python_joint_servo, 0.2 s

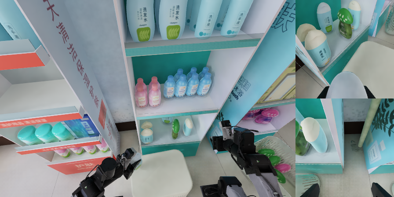R joints -6 36 45 -51 -3 -4, 220 -327 203, 74 -1 -67, -1 -100 0, 73. L joints -48 29 25 -20 5 2, 167 121 182, 54 -73 -42, -80 -60 -1, 42. Camera -76 63 884, 68 -4 -73, -10 -99 -3
right.servo_j([-0.102, 0.622, 0.777, -0.884, -0.058, -0.063])
right.gripper.move(0.073)
left.servo_j([-0.837, 0.507, 0.428, -0.341, 0.094, 0.043])
left.gripper.move(0.042)

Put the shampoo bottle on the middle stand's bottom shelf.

right.gripper.move(0.074)
left.servo_j([-1.022, 0.717, 0.451, -0.173, -0.196, -0.105])
left.gripper.move(0.000)
